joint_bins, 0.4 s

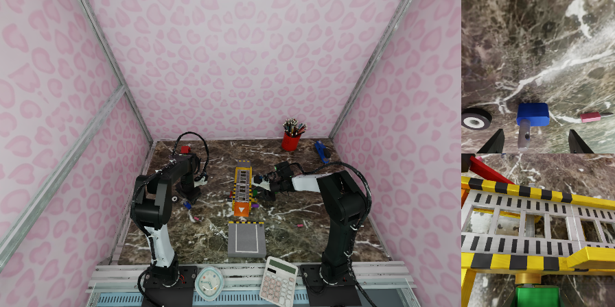R joints 19 113 59 -8 -45 -54, 344 -58 28, 8 78 -63, 99 -11 -1, 38. L joints -9 109 77 -67 -4 31, 306 265 53, -15 9 -98, -64 -77 3, 59. Camera -122 59 876, 65 1 -76, -1 -100 -2

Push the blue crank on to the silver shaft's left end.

128 128 128 128 128 128 71 128 129 128 129 128 128 168
